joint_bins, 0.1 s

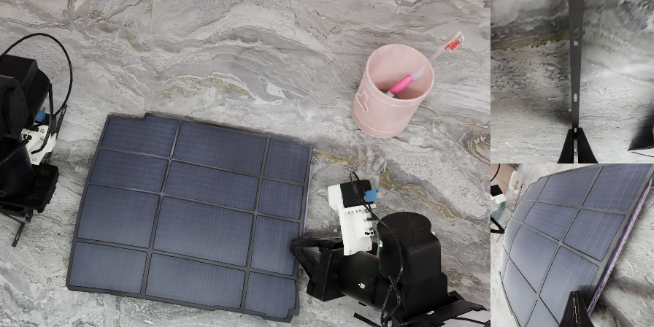R joints 18 79 14 28 -26 25, 266 -140 35, 54 64 -55, 30 -76 -58, 0. L joints -13 115 81 -65 0 1, 325 231 22, -15 3 -99, -24 -97 0, 4. Camera -5 -2 848, 44 -8 -90, -4 -100 7

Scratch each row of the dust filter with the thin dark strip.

128 128 128 128 128 128 0 128 128 128 128 128 128 0
